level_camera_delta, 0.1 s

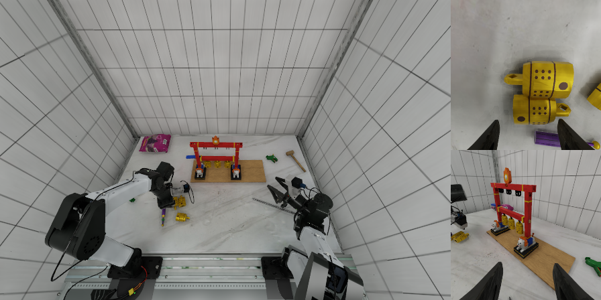R 203 609 323, -67 3 74, 74 0 67, 54. L -276 763 310, 6 100 4, 33 2 -94, 64. Camera 794, -1 77 64, 100 1 0

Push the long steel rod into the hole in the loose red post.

R500500500500500500501 L503512497499502497501
